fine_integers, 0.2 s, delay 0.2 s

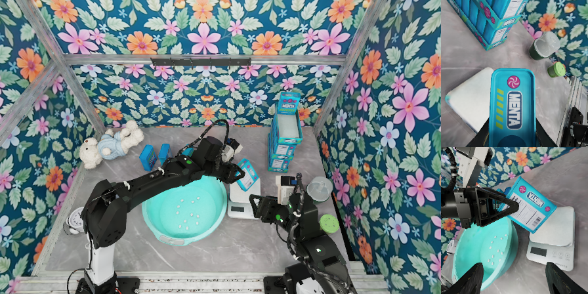R 225 -193 220, 75 49 -44, 20 -81 -55, 69. L 345 -136 186, 22 -78 -59, -69 -54 47, 33. Camera -112 -61 905, 63 -1 -78, -1 -100 0
22471,-19260,21970,-22416,934,-11318,6912,34453,-13562,18597,21504,-7625,6682,3342

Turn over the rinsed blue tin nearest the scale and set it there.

21712,-21323,20798,-24923,-2704,-11893,6978,35264,-14639,14124,23225,-12153,7084,2282
